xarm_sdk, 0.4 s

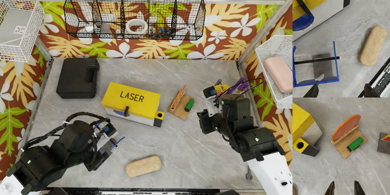R 308 -218 232, 60 22 -77, 34 -94 0, 28. L 186 139 214, 33 -38 -87, -76 -65 0, 60. Camera 66 -2 834, 46 -1 -89, 1 -100 1
right.set_servo_cartesian([308.5, -218.3, 232.3, 179.9, -39.5, 20.0])
right.set_gripper_position(253)
left.set_servo_cartesian([186.1, 138.5, 214.2, 179.9, -30.1, -49.3])
left.set_gripper_position(544)

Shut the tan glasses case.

right.set_servo_cartesian([308.5, -218.3, 232.4, 180.0, -39.5, 20.0])
right.set_gripper_position(255)
left.set_servo_cartesian([186.6, 137.4, 220.3, 179.8, -31.2, -50.0])
